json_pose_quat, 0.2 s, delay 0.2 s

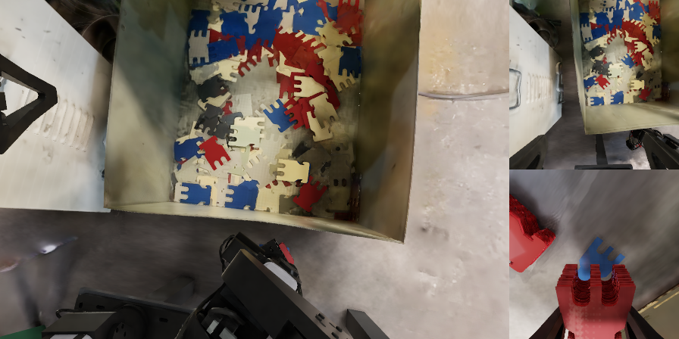R 111 2 90, 2 2 -100, 76 65 3, 54. L 278 259 591, 45 -2 -89, 0 -100 3, 92. Camera 207 4 803, 16 11 -98, 16 -98 -8
{"right": {"position": [0.111, 0.002, 0.090], "rotation": [0.005, 0.417, 0.909, 0.015], "gripper": 0.054}, "left": {"position": [0.278, 0.259, 0.591], "rotation": [0.014, 0.973, 0.003, 0.230], "gripper": 0.092}}

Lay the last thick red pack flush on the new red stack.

{"right": {"position": [0.044, -0.013, 0.106], "rotation": [0.009, 0.062, 0.998, -0.001], "gripper": 0.043}, "left": {"position": [0.278, 0.258, 0.591]}}
